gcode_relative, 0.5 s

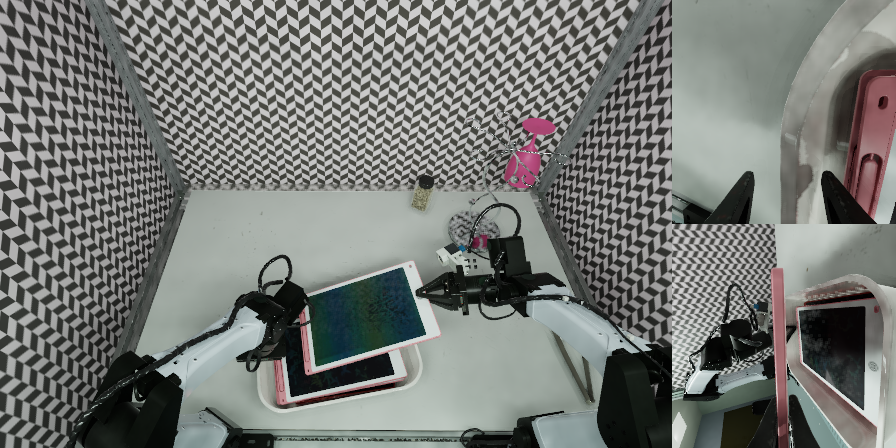R 267 -103 179, 7 95 -31, -3 -31 -95, 6. L 192 256 51, 14 31 -94, 18 -94 -28, 45. Camera -120 75 882, 63 0 -77, 1 -100 0

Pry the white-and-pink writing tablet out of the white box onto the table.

T1 G91 G1 X59.7 Y-16.2 Z-0.5 A0.6 B-0.2 C-12.4 S0.5
T2 G91 G1 X-0.6 Y3.0 Z22.0 A-3.2 B-0.6 C0.2 S50.1
